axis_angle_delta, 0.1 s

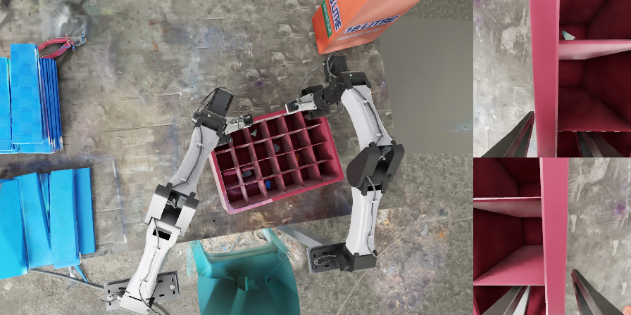R 500 -280 80, -4 26 -97, 99 14 -1, 56. L 453 16 78, 3 -25 -97, -99 -15 1, 56. Camera 301 108 1053, 6 -13 -99, -13 -98 13

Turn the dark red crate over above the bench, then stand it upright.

right position: -0.1 0.0 0.2; rotation: -0.81 -0.56 0.19 0.3; gripper: 5.6
left position: 0.0 0.0 0.0; rotation: -0.87 0.49 0.08 0.1; gripper: 5.6
